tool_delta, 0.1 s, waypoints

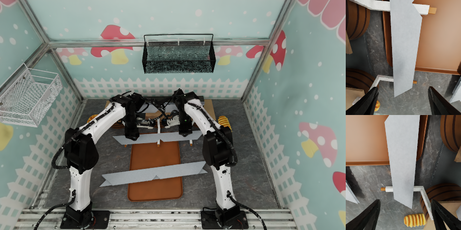R 61 774 532, 1 100 9, -8 -9 99, 78. L -201 774 509, -2 100 9, 10 9 -99, 78. Camera 894, 0 78 63, 100 0 0

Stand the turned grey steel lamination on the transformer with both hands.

R503501523500500499501 L498499523500500500499
